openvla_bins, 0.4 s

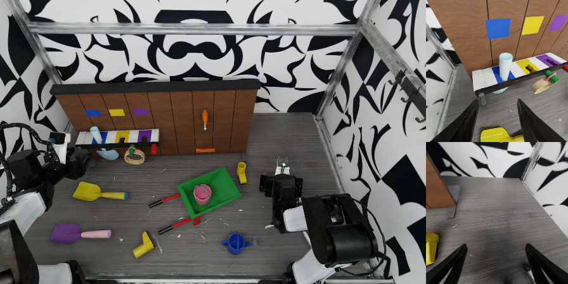R 243 126 938, 20 -38 90, 98 7 -18, 95. L -435 36 846, 25 -48 84, 96 22 -16, 66. Camera 870, 2 -63 -78

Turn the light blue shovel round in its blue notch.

128 128 128 128 128 128 255 119 96 128 131 159 165 123
